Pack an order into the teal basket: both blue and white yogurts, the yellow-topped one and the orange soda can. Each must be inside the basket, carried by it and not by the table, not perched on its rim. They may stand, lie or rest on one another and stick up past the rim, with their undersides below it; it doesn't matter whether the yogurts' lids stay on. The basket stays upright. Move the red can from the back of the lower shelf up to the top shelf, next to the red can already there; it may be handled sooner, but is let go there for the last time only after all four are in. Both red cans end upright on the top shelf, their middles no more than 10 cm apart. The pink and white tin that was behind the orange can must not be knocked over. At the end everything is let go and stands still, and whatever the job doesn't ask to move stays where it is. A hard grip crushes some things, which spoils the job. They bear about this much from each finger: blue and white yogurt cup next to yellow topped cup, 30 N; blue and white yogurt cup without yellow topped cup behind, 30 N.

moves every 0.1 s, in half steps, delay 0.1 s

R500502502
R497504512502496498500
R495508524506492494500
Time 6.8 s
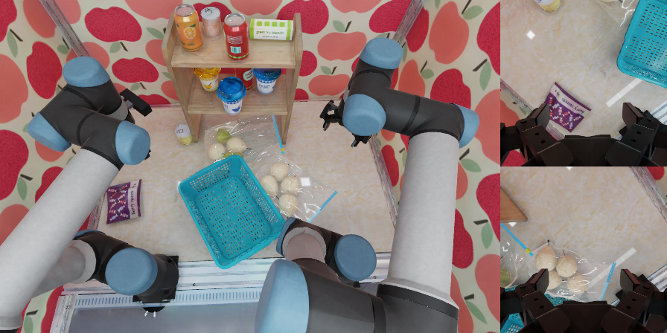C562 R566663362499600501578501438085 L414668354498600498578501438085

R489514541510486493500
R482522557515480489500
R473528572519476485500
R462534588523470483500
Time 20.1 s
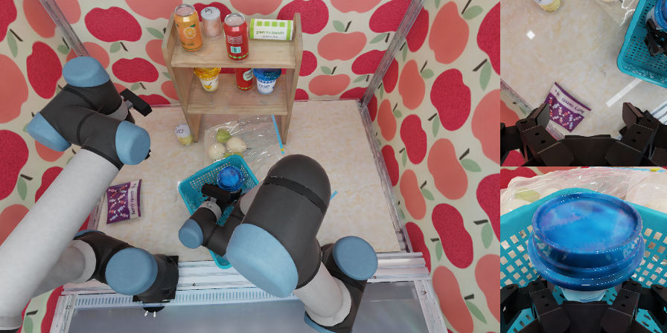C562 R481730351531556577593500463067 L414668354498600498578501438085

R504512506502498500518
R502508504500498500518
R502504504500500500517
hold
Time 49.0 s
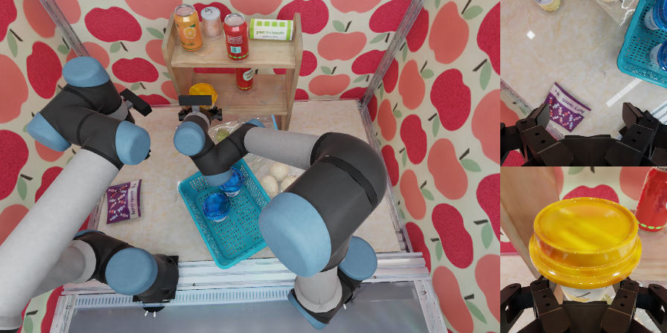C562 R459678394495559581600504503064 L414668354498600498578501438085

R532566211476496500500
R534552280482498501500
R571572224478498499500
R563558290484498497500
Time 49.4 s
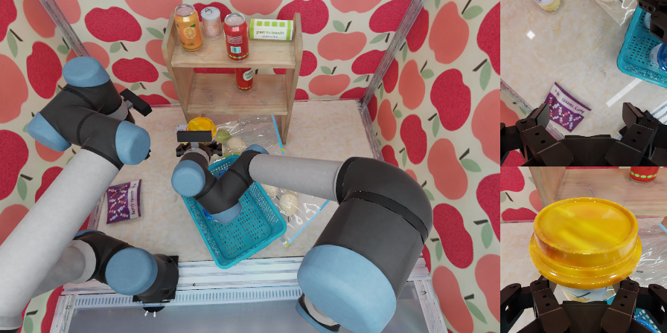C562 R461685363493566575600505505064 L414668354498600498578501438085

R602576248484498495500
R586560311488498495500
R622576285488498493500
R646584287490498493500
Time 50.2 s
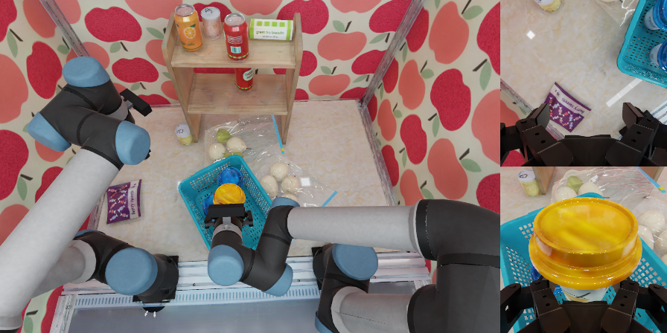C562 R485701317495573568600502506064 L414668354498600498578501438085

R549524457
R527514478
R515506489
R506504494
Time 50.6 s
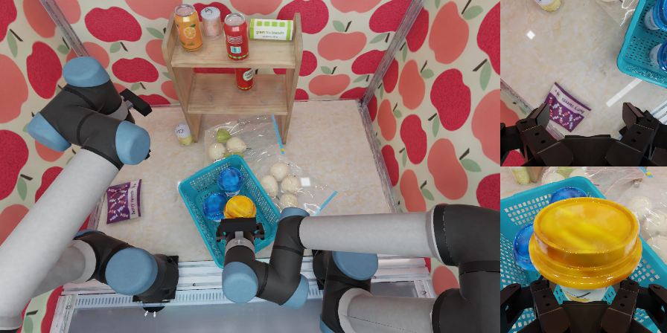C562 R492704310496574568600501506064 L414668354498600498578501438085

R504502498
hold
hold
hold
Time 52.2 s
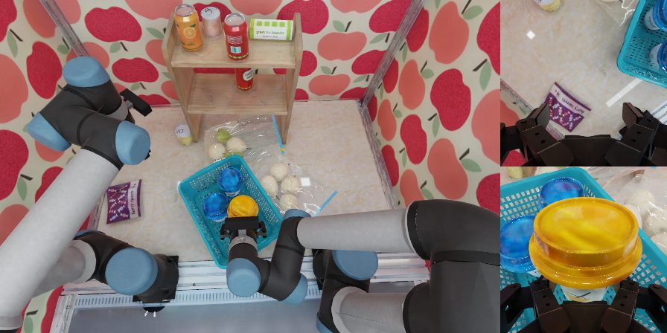C562 R494712314496573568600500506064 L414668354498600498578501438085

R505542522500498500500
R504544524
R506544524
R505534518
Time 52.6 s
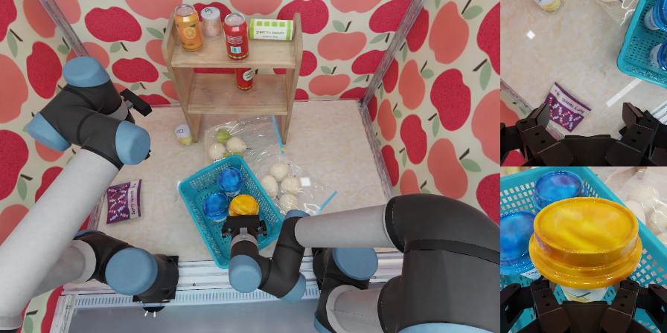C562 R494717316496573568600500506064 L414668354498600498578501438085

R505534518
R505534518
R505538520
R505542522
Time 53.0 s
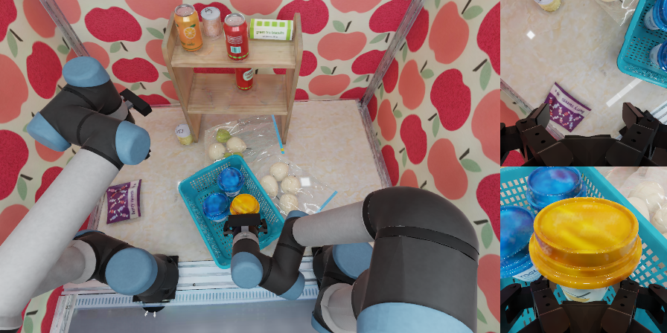C562 R495721319496573568600500507064 L414668354498600498578501438085

R505544522
R506544524
R505534518
R505530516
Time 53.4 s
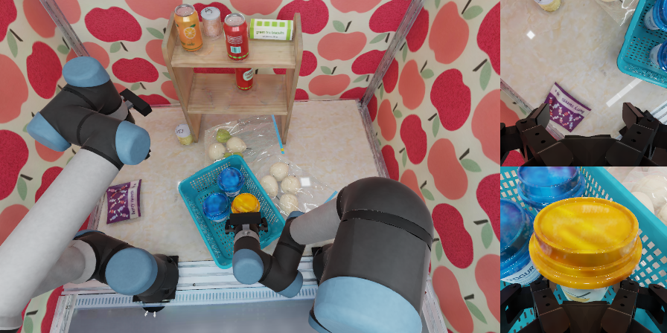C562 R496726322496573568600500507064 L414668354498600498578501438085

R503526514
R503524512
R503520510
R501516508498498500521
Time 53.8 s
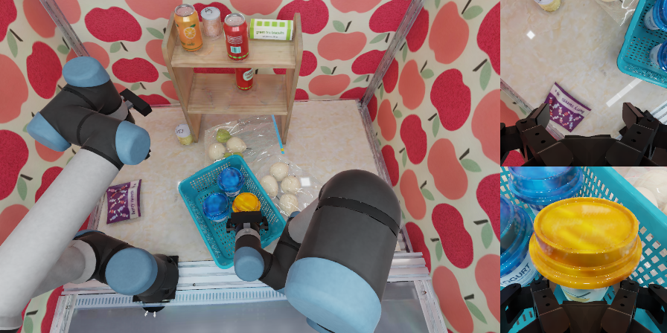C562 R496729323496573568600500507064 L414668354498600498578501438085

R502512506498498500521
R500508504500498500521
R500504502500500500521
R500502502500500500506
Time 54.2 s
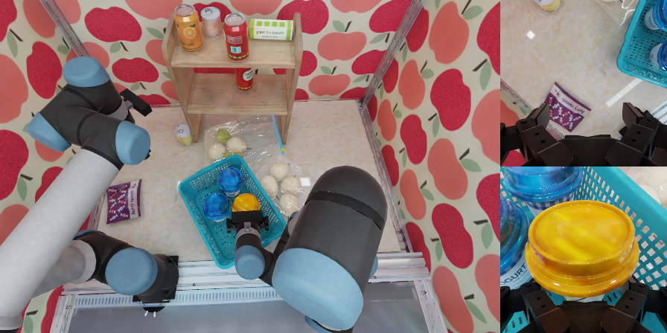C562 R496730324495574568600500507081 L414668354498600498578501438085

hold
R500502494492500499500
R501504486486500499500
R501504478480500499500
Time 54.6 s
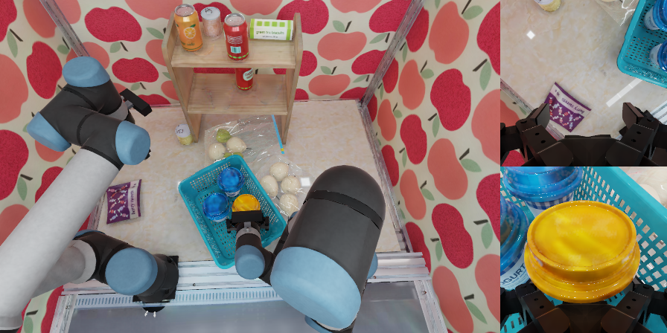C562 R496731324495574567600500507085 L414668354498600498578501438085

R502502474476500498500
R502500470474500498500
R500500470474500498500
R500498470474500500500
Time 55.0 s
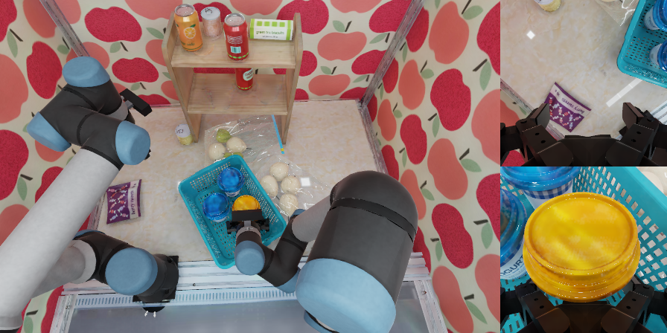C562 R497731321496580560600499507085 L414668354498600498578501438085

R500498470474500500500
R500498470472500500500
R500498470472500498500
R500488466464500498500
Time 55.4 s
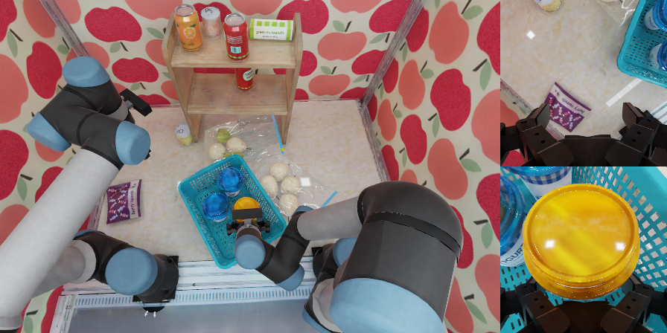C562 R497732317496587549600500508085 L414668354498600498578501438085

R500478462458500497500
R501468458450500497500
R501462456446500497500
R501442458458502497500
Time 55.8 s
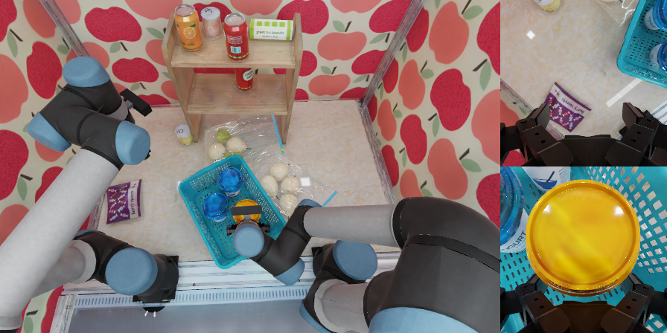C562 R497730313498594535600500508085 L414668354498600498578501438085

R503424458470502500500
R503408460484502501500
R502398462492500501500
R502420472
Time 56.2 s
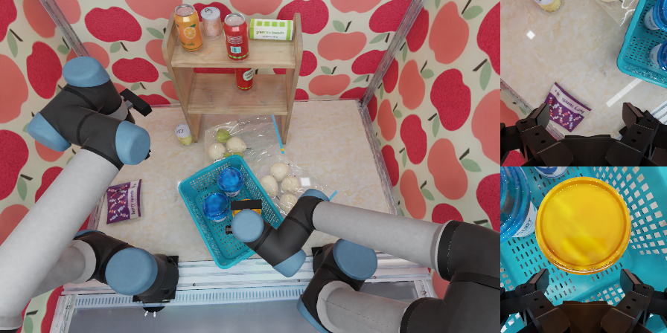C562 R498723308499598521600500507085 L414668354498600498578501438085

R501442480
R501466488
R498480494
R498488498
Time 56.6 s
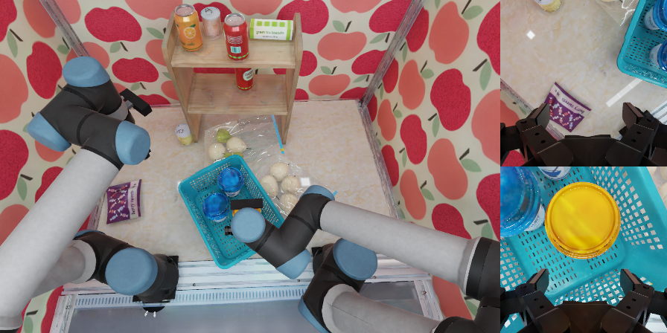C562 R498715305499598520600500507085 L414668354498600498578501438085

R498492498
R498494500
hold
hold
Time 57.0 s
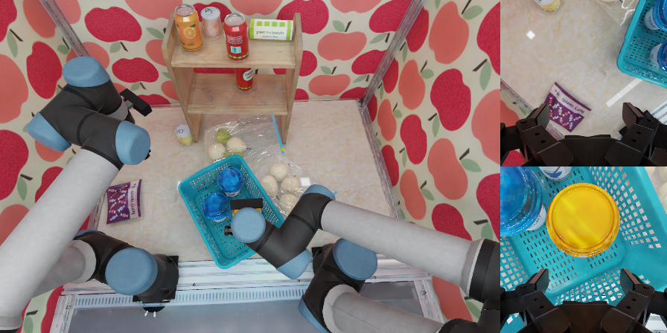C562 R498714305498598520600500507085 L414668354498600498578501438085

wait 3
R496498504
R485484515
R466464534502496502500
R444438559502494502500
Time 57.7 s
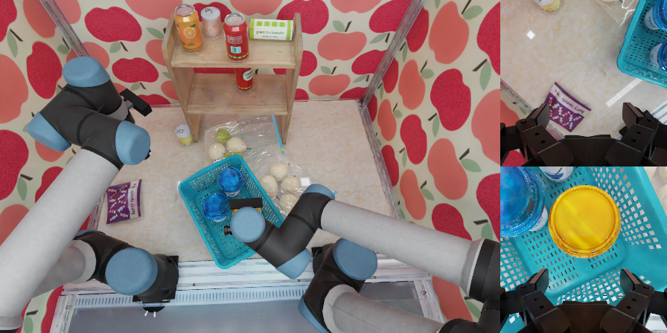C562 R497713305498598520600501508085 L414668354498600498578501438085

R424410585504492504500
R407382612504488506500
R393358640506486506500
R384334663508484506500
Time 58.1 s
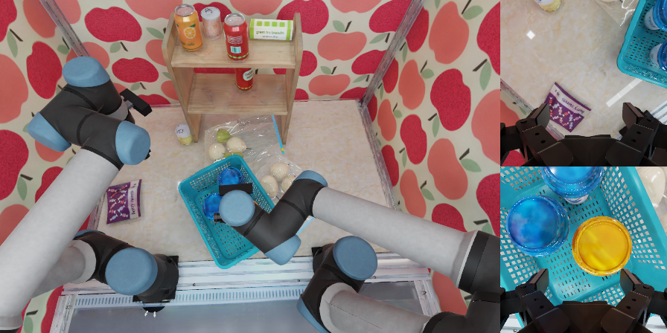C562 R489703314495598522599502511085 L414668354498600498578501438085

R410368631506488506500
R409352647508486506500
R410338661508486506500
R406312688512482507500
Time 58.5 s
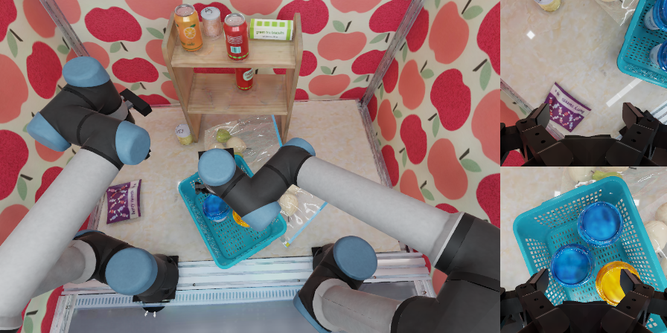C562 R476685332491597524598505517085 L414668354498600498578501438085

R426348654510486505500
R429334668512484505500
R439322678512484505500
R453358643510486503500
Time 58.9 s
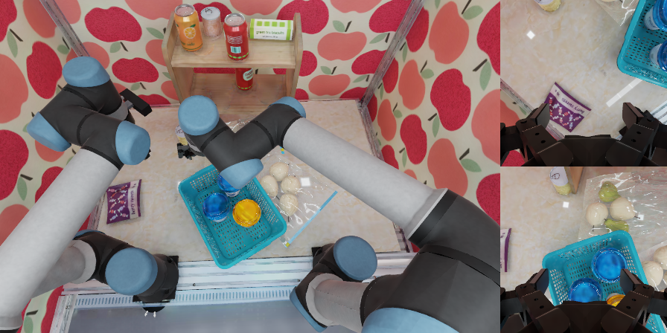C562 R465662354486595528597507524085 L414668354498600498578501438085

R458342660512486503500
R467332670514484503500
R474314687516482503500
R482352651514486503500
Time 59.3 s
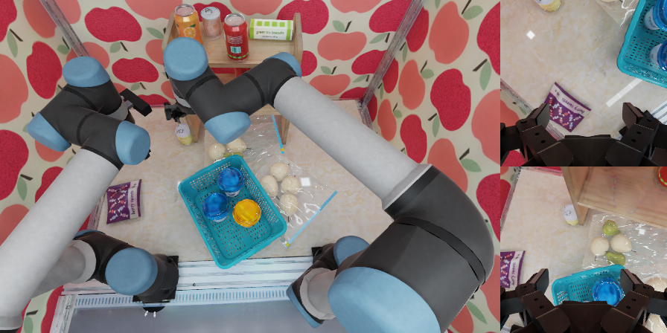C562 R460642374483593532595507531085 L414668354498600498578501438085

R492350652514486501500
R501352650516486501500
R510348653516484499500
R517348651516484499500
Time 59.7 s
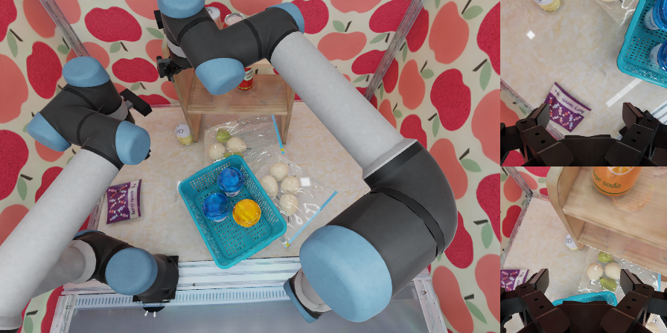C562 R458623392480591537593505537085 L414668354498600498578501438085

R523356642516484499500
R528374624516486499500
R528394604514488499500
R527418582512492499500
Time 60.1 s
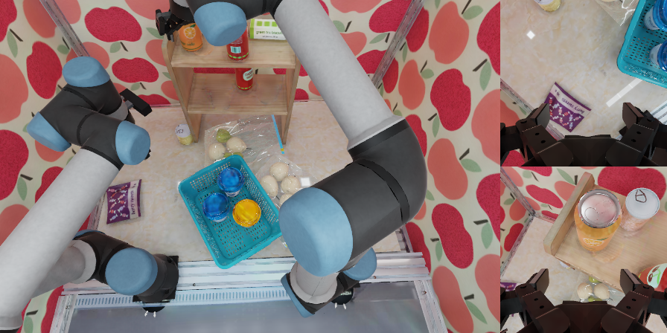C562 R461607407478588541590503543085 L414668354498600498578501438085

R520442559508494499500
R514466539
R508482525
R505494514
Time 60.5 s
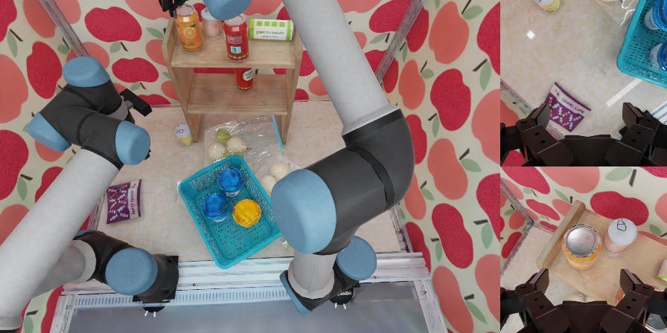C562 R463599414477586544589501546085 L414668354498600498578501438085

R503500508
R502502506
R502504504
R502504504
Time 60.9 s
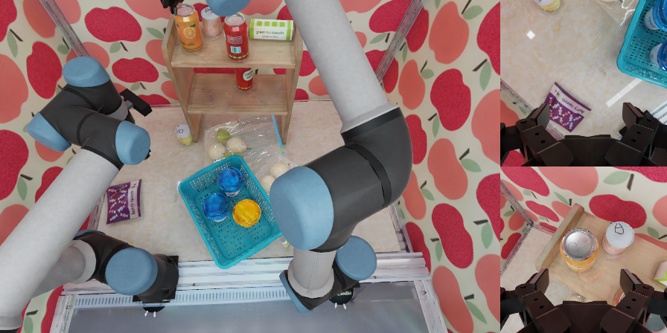C562 R463598416476586545589500546085 L414668354498600498578501438085

R502504502
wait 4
R494510506
R489518511500502500500
R485526519500504500500
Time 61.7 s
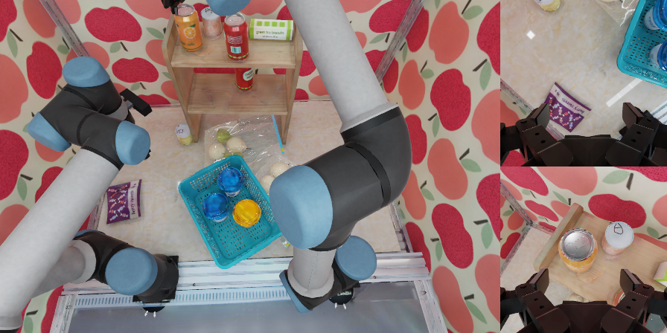C562 R464599416477586544589500546085 L414668354498600498578501438085

R485528519
R483530521
R481532521500504500500
R479534523500506500500
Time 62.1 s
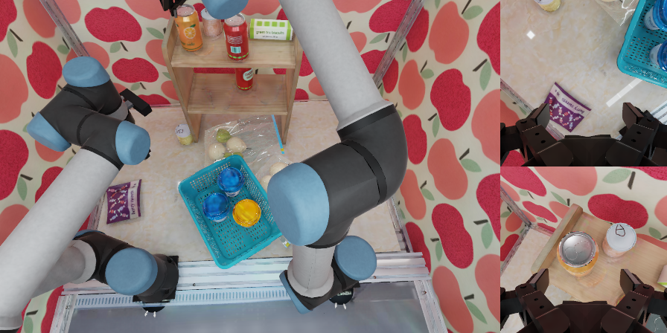C562 R462602418477587545589500545085 L414668354498600498578501438085

R481530519
R481532521
R481534521500504500500
R479536523
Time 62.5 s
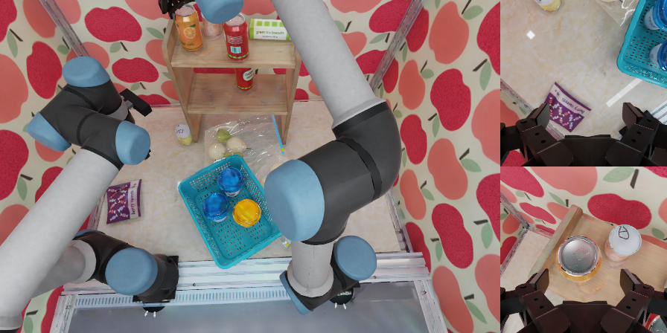C562 R460605421478587545590500543085 L414668354498600498578501438085

R481532521500504500500
R483530519
R483526517
R485526517500504500500
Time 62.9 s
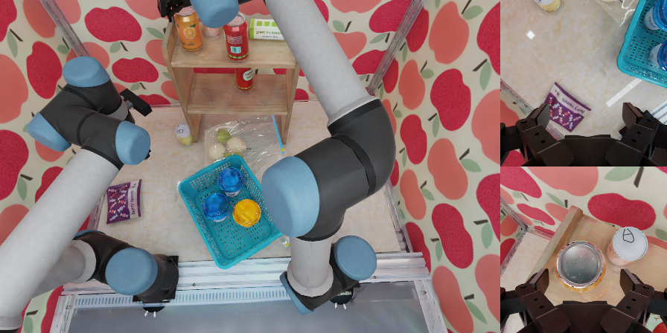C562 R458609424479587545591500541085 L414668354498600498578501438085

R485524515
R485522513
R487520511
R489514509500502500467
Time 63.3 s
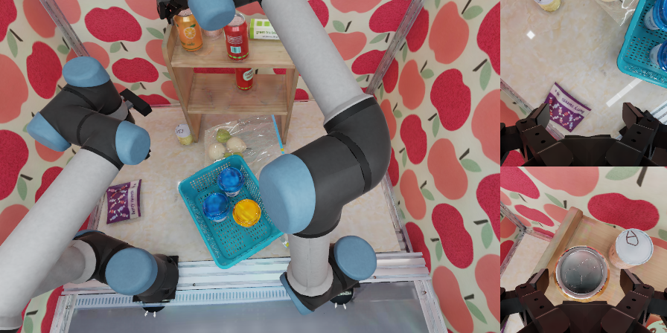C562 R456612426479587546592501540085 L414668354498600498578501438085

R492510505500502500467
R494506504500502500467
R496502502500502500469
R496500502500500500483
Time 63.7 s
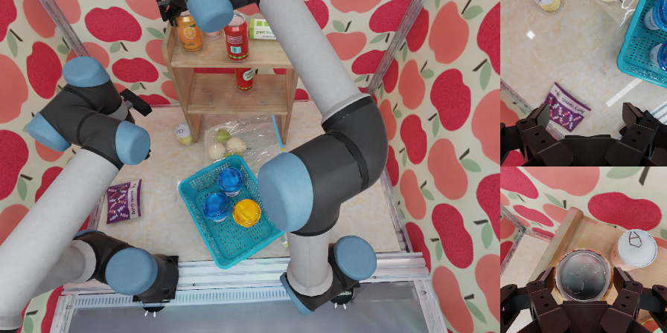C562 R456613426480587546592501540066 L414668354498600498578501438085

R498498500500500500489
R498490498500500500489
R500484496500500500489
R508464466502496500490
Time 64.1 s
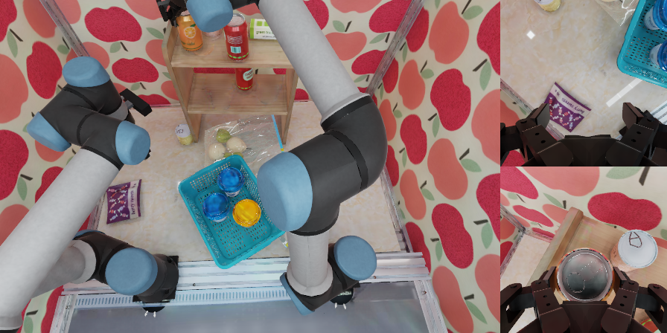C562 R455613427480587545592501539062 L414668354498600498578501438085

R518448437502490500490
R530430410502484500490
R537416388502476500490
R532432408502480500490
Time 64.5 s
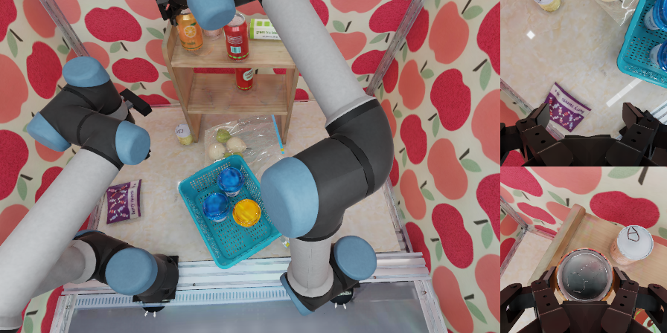C562 R457609421479587545591500542062 L414668354498600498578501438085

R524448433502486500490
R515468459500492500490
R509480479
R507486488
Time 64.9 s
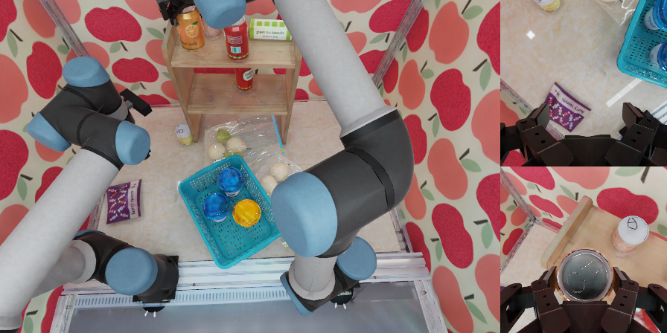C562 R460603412476587543588500548062 L414668354498600498578501438085

R504488492
R504488494
R502490496
R502494500
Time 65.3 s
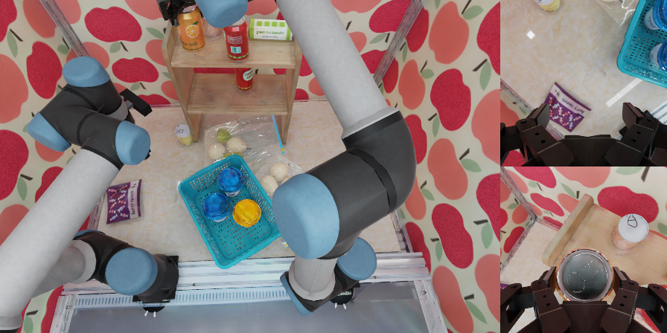C562 R460602411476587543587500549062 L414668354498600498578501438085

hold
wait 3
R498506498500498500490
R497516484500492498490
R496534464498482496490
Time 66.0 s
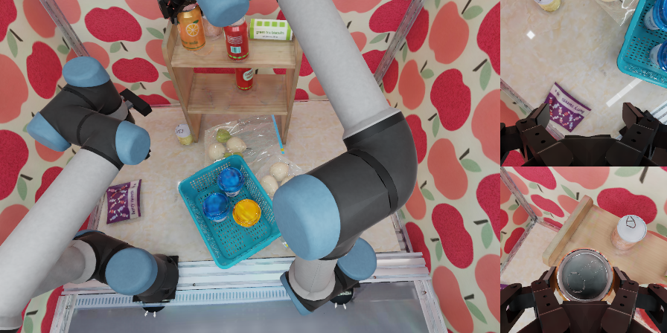C562 R461601411475587543587500549062 L414668354498600498578501438085

R494556437497470492490
R494578409493456490490
R495602381491444487490
R497624354491432487490
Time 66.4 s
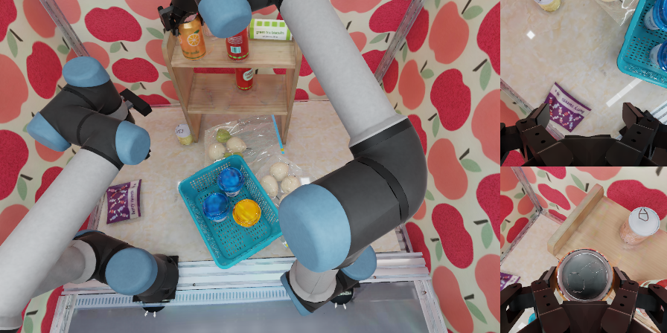C562 R460606405473588540581499558062 L414668354498600498578501438085

R503646328491422487490
R508666304491416489490
R508634342493434492490
R515646327492430494490
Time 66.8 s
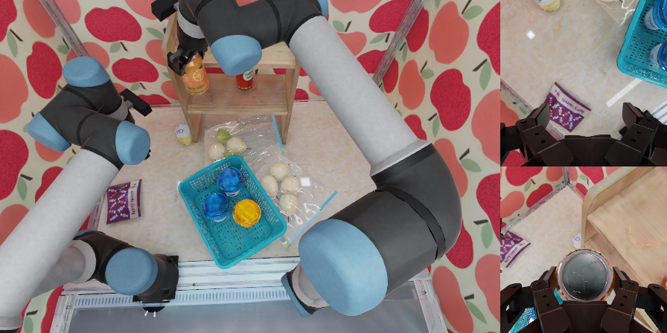C562 R460622386468591527560497580062 L414668354498600498578501438085

R522660311492424496490
R530682283492416498490
R525650323494432500490
R532662308494428502490
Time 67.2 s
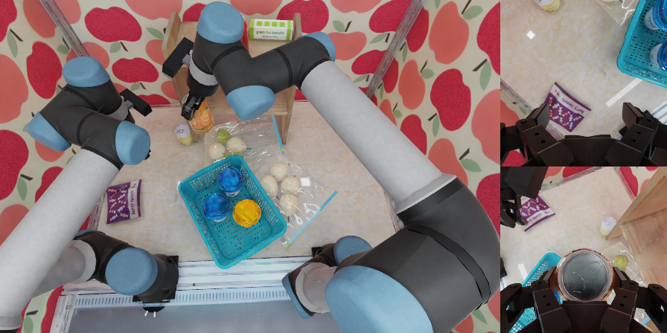C562 R463643362463592512529499596062 L414668354498600498578501438085

R539670298496426506490
R532636338496442506490
R539650322496438508490
R546656315495436510490
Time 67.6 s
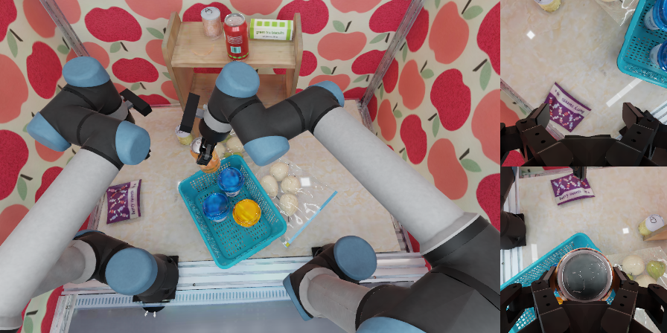C562 R467658343460591502505501600062 L414668354498600498578501438085

R553668301495432512490
R542636340497446510490
R544634342497448512490
R543624352497452512490
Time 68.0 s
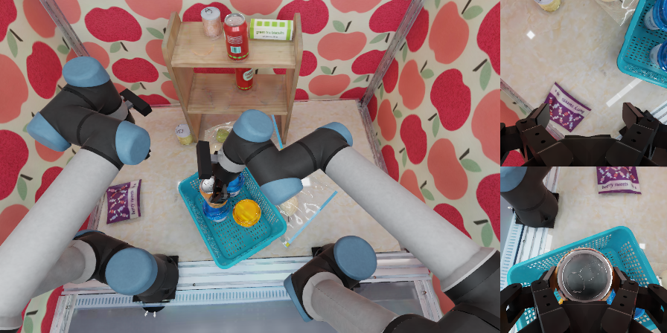C562 R473677320457589489477501597062 L414668354498600498578501438085

R543618360497456512490
R538606376497462510490
R530582404498470508490
R520556435500480506490
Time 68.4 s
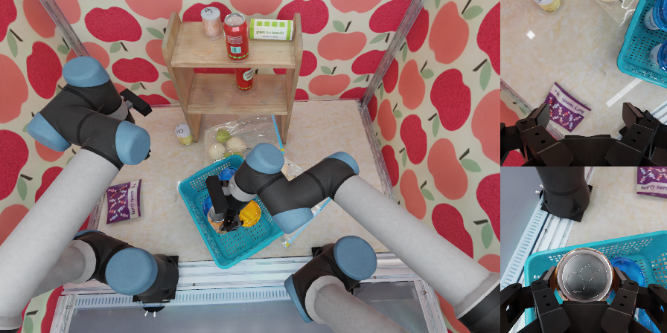C562 R477689306455587481462500593062 L414668354498600498578501438085

R513536459500488504490
R507520476500494502490
R505512486
R503508490
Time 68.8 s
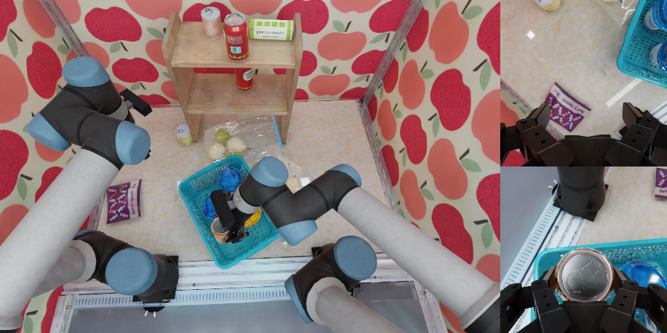C562 R479694300455587479457499590062 L414668354498600498578501438085

R502508492
R502506494
R500504496
hold
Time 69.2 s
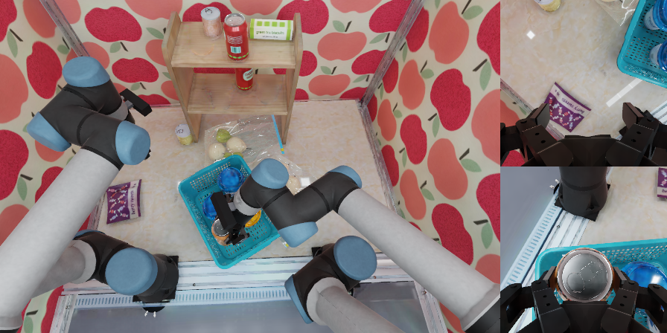C562 R479694300455586478456499590062 L414668354498600498578501438085

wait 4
R502512502
R504524502
R504534502
R506542502
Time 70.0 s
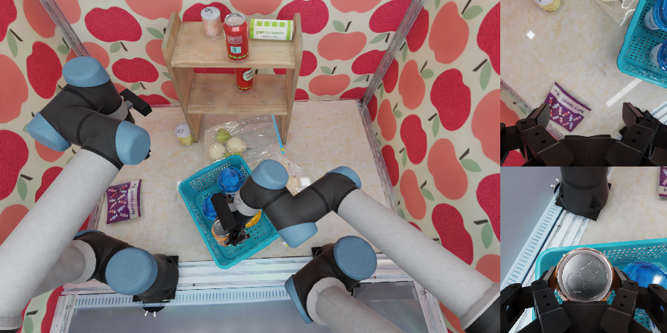C562 R479696299455586478456500590062 L414668354498600498578501438085

R506546502
R506548504
R506550504500498500490
R506542502
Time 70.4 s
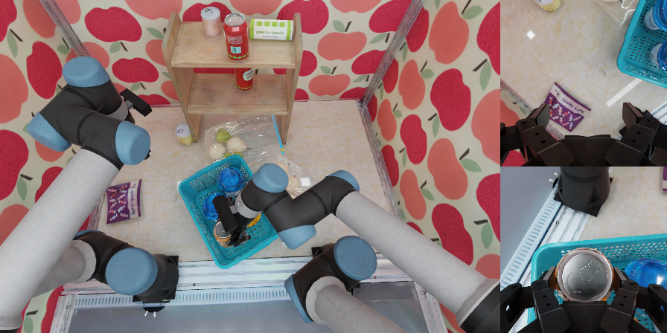C562 R479701300455586478456500590062 L414668354498600498578501438085

R506542502
R506544502
R506546502
R506548502
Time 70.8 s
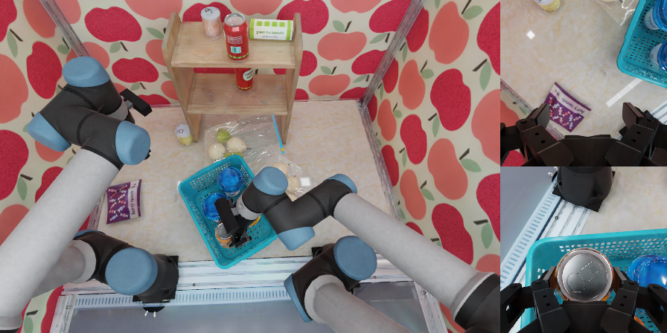C562 R480706300455586478455500589062 L414668354498600498578501438085

R508550502
R508550502
R508550502500498500490
R506542502
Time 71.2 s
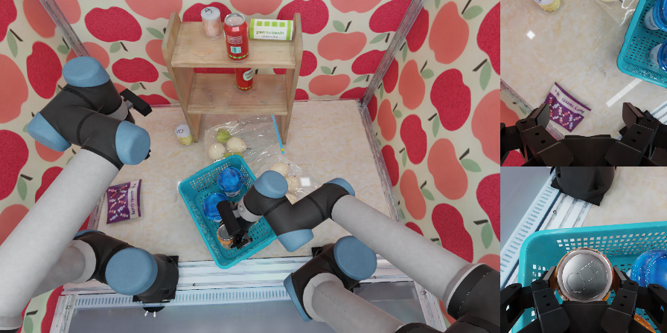C562 R481712300455586478455500589062 L414668354498600498578501438085

R506538502
R504532502
R504528502
R504524502
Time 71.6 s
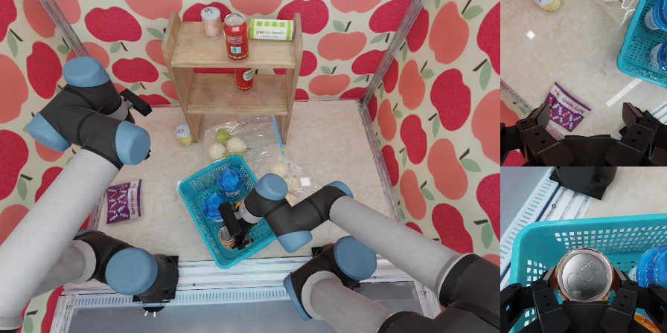C562 R481716300455586477454500589062 L414668354498600498578501438085

R504518500500500500514
R502514500500500500514
R502508500500500500514
R502504500500500500514
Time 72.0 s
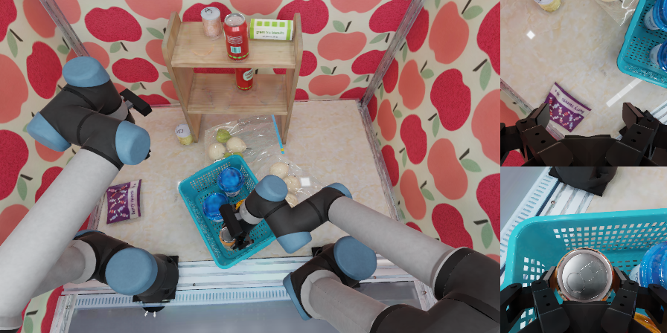C562 R482719300455586477454500589067 L414668354498600498578501438085

R502502500500500500505
hold
R510486505
R517472509
